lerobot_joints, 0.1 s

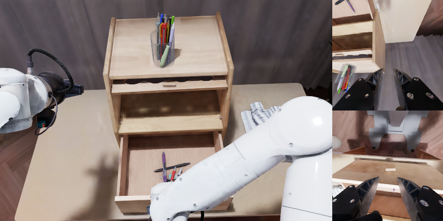R joints 21 -76 -28 -133 -6 25 71, 251 -11 164, 30 -9 -95, -5 99 -11, 45. L joints -48 -15 22 -117 31 -45 -59, 481 272 458, 74 -4 -67, 6 100 0, 20. Camera 9 -3 983, 58 2 -81, 0 -100 -3
{"right_j1.pos": 20.6, "right_j2.pos": -76.3, "right_j3.pos": -27.6, "right_j4.pos": -133.0, "right_j5.pos": -5.9, "right_j6.pos": 24.9, "right_j7.pos": 71.4, "right_grip.pos": 52, "left_j1.pos": -47.9, "left_j2.pos": -14.5, "left_j3.pos": 21.9, "left_j4.pos": -117.3, "left_j5.pos": 31.5, "left_j6.pos": -45.2, "left_j7.pos": -59.0, "left_grip.pos": 23}

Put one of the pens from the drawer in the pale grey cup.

{"right_j1.pos": 23.1, "right_j2.pos": -69.5, "right_j3.pos": -26.1, "right_j4.pos": -127.4, "right_j5.pos": -1.8, "right_j6.pos": 12.0, "right_j7.pos": 69.3, "right_grip.pos": 51, "left_j1.pos": -47.9, "left_j2.pos": -14.5, "left_j3.pos": 21.9, "left_j4.pos": -117.3, "left_j5.pos": 31.5, "left_j6.pos": -45.2, "left_j7.pos": -59.0, "left_grip.pos": 22}
